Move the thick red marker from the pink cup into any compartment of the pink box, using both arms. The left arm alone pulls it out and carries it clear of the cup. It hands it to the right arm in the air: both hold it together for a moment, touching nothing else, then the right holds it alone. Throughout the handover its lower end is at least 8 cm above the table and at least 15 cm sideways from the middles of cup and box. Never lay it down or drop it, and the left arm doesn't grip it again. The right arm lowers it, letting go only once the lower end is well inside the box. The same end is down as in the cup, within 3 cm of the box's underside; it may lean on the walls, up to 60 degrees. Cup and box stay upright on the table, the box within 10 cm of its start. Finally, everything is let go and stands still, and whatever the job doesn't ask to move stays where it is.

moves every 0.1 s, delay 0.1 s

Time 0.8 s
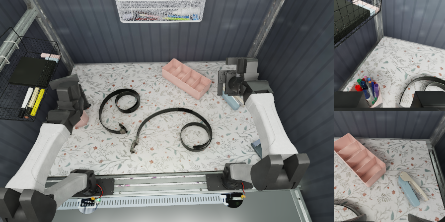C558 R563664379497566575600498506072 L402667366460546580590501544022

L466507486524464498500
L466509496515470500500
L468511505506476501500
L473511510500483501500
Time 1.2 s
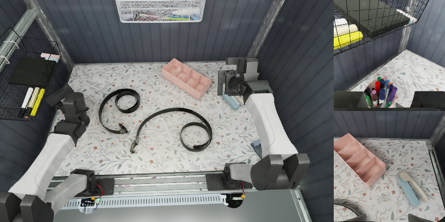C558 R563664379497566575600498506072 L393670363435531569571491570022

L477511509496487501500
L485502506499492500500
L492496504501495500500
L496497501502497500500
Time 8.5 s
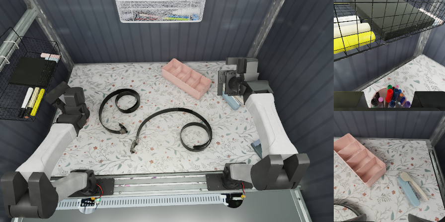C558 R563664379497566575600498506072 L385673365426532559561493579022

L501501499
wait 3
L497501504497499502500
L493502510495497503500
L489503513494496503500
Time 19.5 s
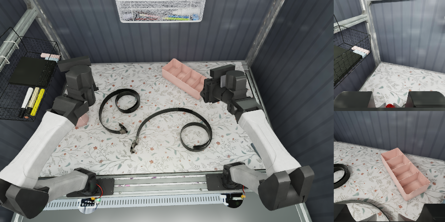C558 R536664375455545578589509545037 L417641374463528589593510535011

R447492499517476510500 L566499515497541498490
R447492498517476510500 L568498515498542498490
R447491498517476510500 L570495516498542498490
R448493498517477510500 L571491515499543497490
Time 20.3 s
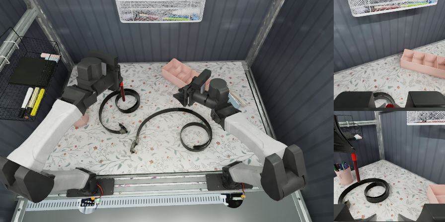C558 R504661373418513555556506582037 L452646382533540586593505463011

R446495510510487507500 L569492506500543496490
R457494513507493505500 L556493502500536497490
R469488515506497505500 L543494499500529497490
R485485511505500504500 L526494497501519498490
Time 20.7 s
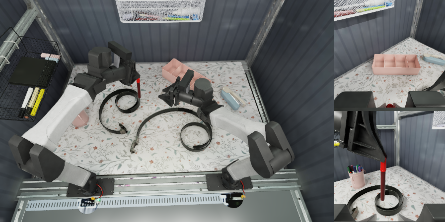C558 R487663375410506542542502591037 L471646385563540566572500431011

R493488508504501503500 L516493497501513499490
R497495505 L510493499502508499490
R498500504 L507494501502506499490
R498501503 L506496502502505499490
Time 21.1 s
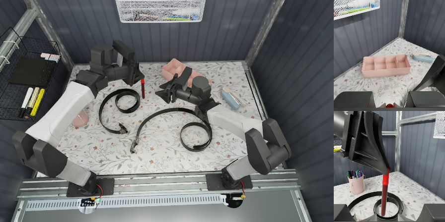C558 R486660376409502542542500591037 L474645384568540561567499426011

R498501503 L506496502502504499490
R498501503 L505496503501504500490
R498501503 L505496503501503500490
R498501503 L505496503502503500490
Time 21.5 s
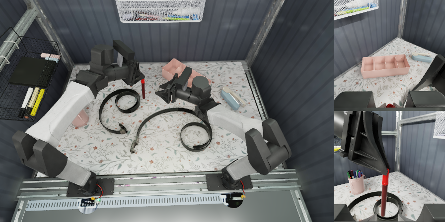C558 R486660376410502543543500590037 L474645384569540561566499425011

R498501503 L505496503502503499490
R498501502 L505496504502503499490
R499500502 L505496504502503499490
L505496504502503499490
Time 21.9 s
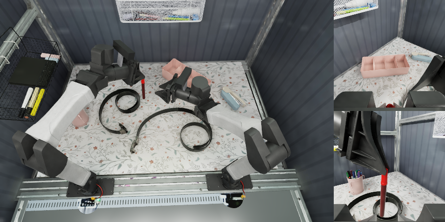C558 R485661377410502543543500590037 L474645384569540560566499425011

L505496504502503499490
L505496504502503499490
L504496504502503499490
L503495504
L502494503
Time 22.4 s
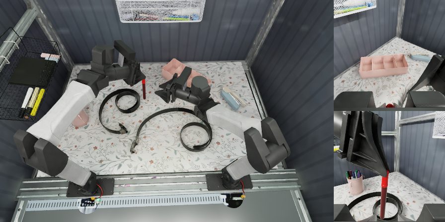C558 R485660377410502543543500590037 L475646384570540559565498424011

L501493503
L500494503
L500494503
L500494503
L500494503
R490497501496500503500 L500494503
R481494503492500506500 L500494503
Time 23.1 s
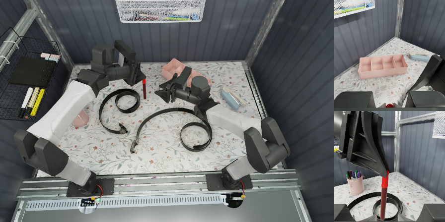C558 R485660377410502543543501590037 L475645384571540558564498423011

R474494507493500505500 L500495503
R475496508495500503500 L500496503
R480499510497501501500 L500498502
R487501508
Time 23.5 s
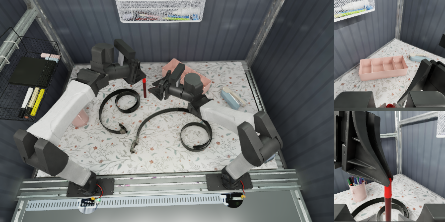C558 R476658379409500542542507590037 L476644384571539559564499423011

R490503507
R491504505
R491504504
R491504503
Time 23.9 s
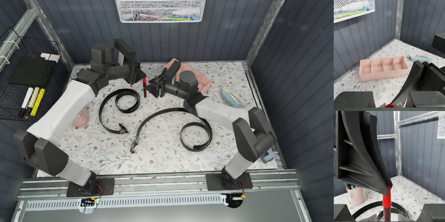C558 R473658382410500543543508590037 L476644384571538559564499423011

R493505503
R493505503
R493506503
R495506502
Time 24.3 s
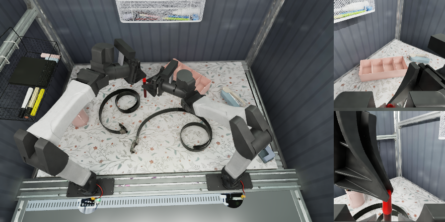C558 R471657383410499543543507590037 L476644385571538559564499423011

R497506500498500499464
R499506499498500499464
R500506499498500499476
R500506499498500499489
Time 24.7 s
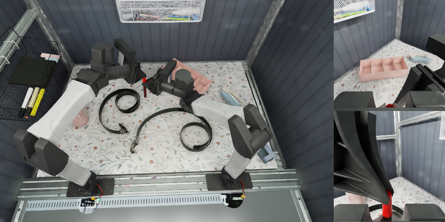C558 R470657383410499543543508590012 L476644385571538559564500423011

R500506499498500499489
R500506499498500499489
R500506499
R500506499
R500506499
R500506499
R500506499
R500506499
R500505499
R500505499
R500505499
R500505499
R500505499
R500505499
R500505499
R500505499 L500500500500500500529
R500505499 L500500500500500500529
R500505499 L500500500500500501526
hold
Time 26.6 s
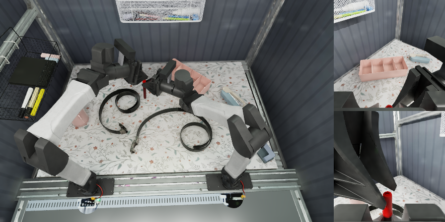C558 R469660383410502543543510590011 L476644385571538559564500423041

R502496500
R501494500
R501494500
R501494500
R504494506503502500490 L494498496
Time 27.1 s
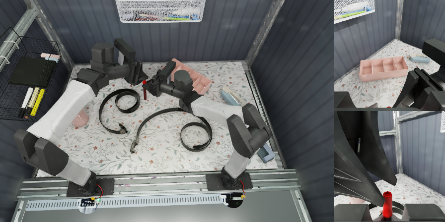C558 R469660383410502543543510590011 L476644385571538559564500423040

R506495511503504500490 L488497491
R517497530503512500490 L478493482
R527499548503518499490 L469486474
R538501563503524499490 L461485469
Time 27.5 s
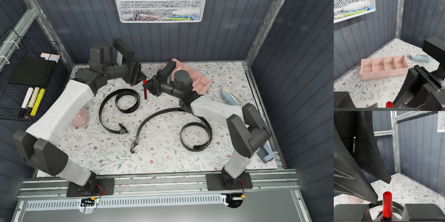C558 R471662387413504549549511587011 L471642383570539560564500424040

R545497570504527499490 L459490467
R548492567505528500490 L458504470497502500500
R548489563506527500490 L459515474495503501500
R551490560506527499490 L468520478494503501500
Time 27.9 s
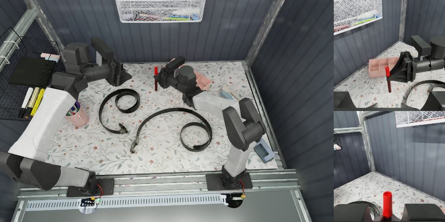C558 R485667407429507570571510570011 L457636377569536563566503425040

R555491559506527499490 L478517481495504500500
R559491556506527498490 L491512483496504500500
R561491554505527498490 L498508485498504499500
R564491550505527498490 L500506488498503499500
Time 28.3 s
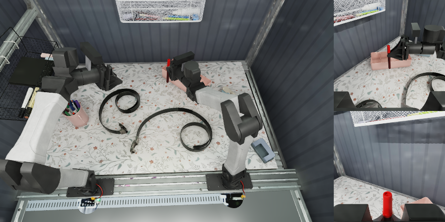C558 R499670421448508585585508552011 L451639374570538561565501424040

R566492547505527498490 L500505490
R569495542504527497490 L499504492
R570496540504527497490 L499504492
R558494531504522497490 L499505492
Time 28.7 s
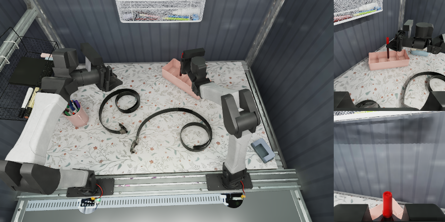C558 R520673437476509597597504524011 L452639374571537559564500423040

R546491524504517498490 L499505492
R527487514504510498490 L499505492
R514485510505506499490 L499505492
R507484507505503499490 L499505492
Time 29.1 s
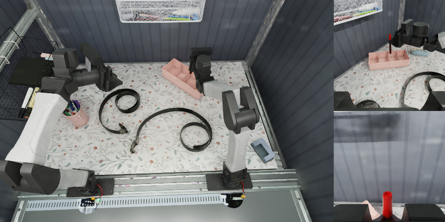C558 R531675441489509599599503511011 L452640373571538559564500423040

R505485507504502499490 L499504493
R503485507504501499490 L499502496
R503485507504501499490 L499501498
R503485506504500499490
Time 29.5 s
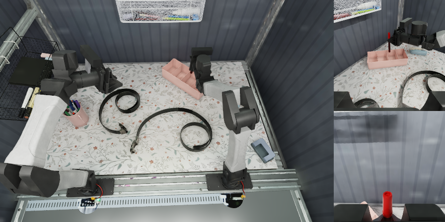C558 R531674441490509599600503509011 L452640372571538559564499423040

R503486506504500499490
R503487506504500499490
R503487506504500499490
R503487506504500499490
R503486506504500499490
R502487506504500499490
R502487506504500500490
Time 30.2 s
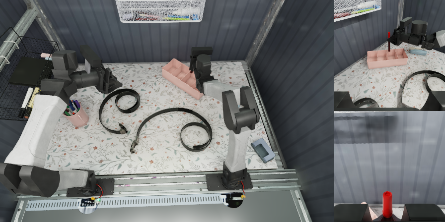C558 R531674442490508599600502509011 L451640372571538559564499423040

R503489505503500500490
R502489505503500500490
R502489505503500500490
R502489505503500500490
R503490505503500500490
R502490505503500500490
R502491504
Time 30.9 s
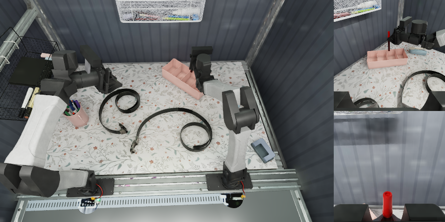C558 R531673442490508599600502509011 L451640372571538559564499423040

R502493503
R502493503
R502493503
R502493503
R502493503
R502493503
R502494503
R501496502
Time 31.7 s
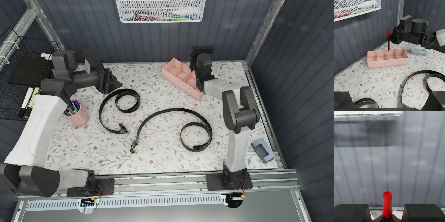C558 R532672443491507599600502509011 L451641372571538559564499423040

R500498501
hold
R499498501
R499498501
R499498501
R499498500
R499498500
R499498500
R499498500
R499498500
R501509502499501500490
R504521504497501499490
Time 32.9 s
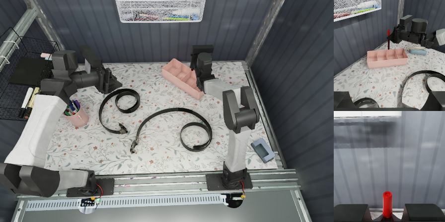C558 R532671443491506599600502509011 L451641372571538559564499423040

R503535506494501498490
R502541507492501498490
R502532505494501498490
R501525504495500499490
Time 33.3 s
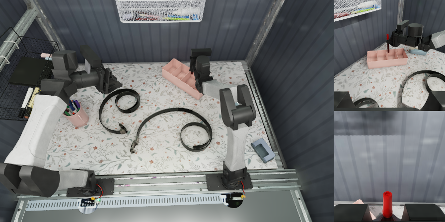C558 R532683445492513599600500508011 L451641372571538559564499423040

R500517503497500499490
R500515503497500499490
R500514503497500499490
R500514502
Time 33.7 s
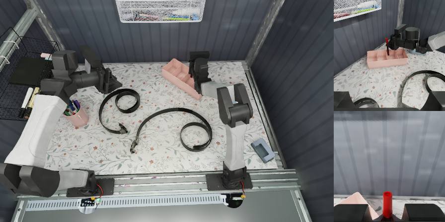C558 R532688446492515598600499508011 L451641372571538559564499423040

R500512502497500500490
R500511501
R501510502
R501508501
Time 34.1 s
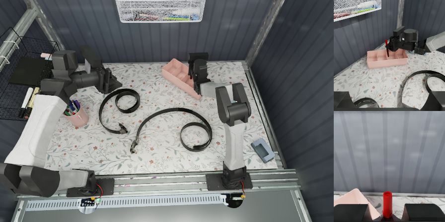C558 R532691446492517598600499508011 L451641372571538559564499423040

R501508501498500500490
R501508501
R500505501
R501504501
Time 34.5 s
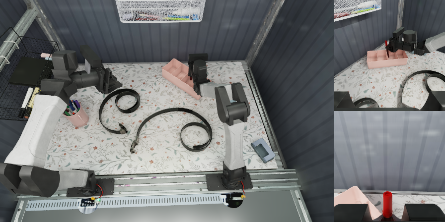C558 R532694447492519598600499508011 L451641372571538559564499423040

R501502501
hold
R501502500
R501503500
R501503500
R501503500
R501502500
R501502500
R501502500
R501502500
hold
R501501500499500500529
R501501500499500500529
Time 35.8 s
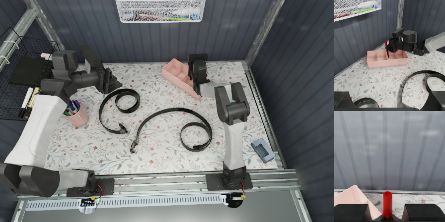C558 R532694447492519598600499508012 L451641372571538559564499423040

R501501499499500500527
R500503499499500500506
R500503499
R500503499
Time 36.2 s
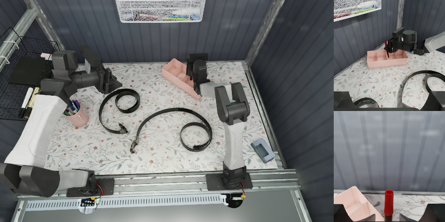C558 R533693447492518598600499508040 L451641372571538559564499423040

R500503499
R500503499
R500503499
R500495499
R500487498
R500472496
R500459492
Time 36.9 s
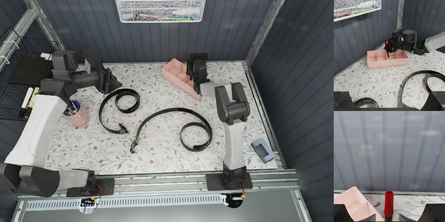C558 R532693447492519598600499508039 L451641372571538559564499423040

R501446479
R501432468
R501436459
R501454452
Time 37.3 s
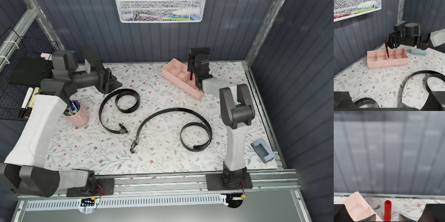C558 R534680444492518598600499508039 L451641372571538559564499423040

R500480452
R498502464494500498500
R498510468493501498500
R500508470495501499500
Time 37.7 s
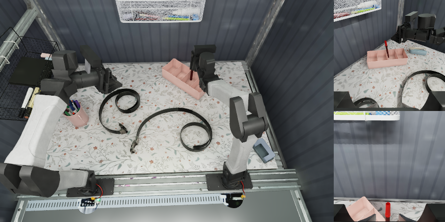C558 R534670433491516598600499509039 L451641372571538559564499423040

R502502468496501499500
R502494471
R501489476
R500492479
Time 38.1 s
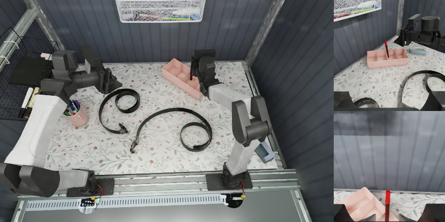C558 R535671427492518598600498509039 L451641372571538559564499423040

R500497480
R500500480
R500500480
R500497480
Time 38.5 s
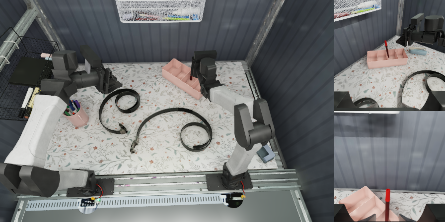C558 R535671424492519598600498509039 L451641372571538559564499423040

R500496483
R500496486
R500497488
R500498488
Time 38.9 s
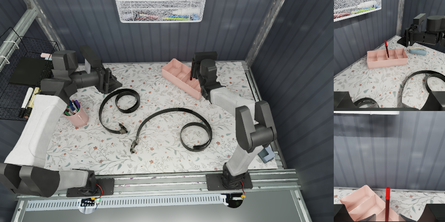C558 R535670422492519598600498509039 L451641372571538559564499423040

R500498488
R500498489
R500498489
R499497489
R499498489
R500498489
R500497489
R500498489
R500498489
R500498489
R500497489
R500498489
R499497491
R500499492
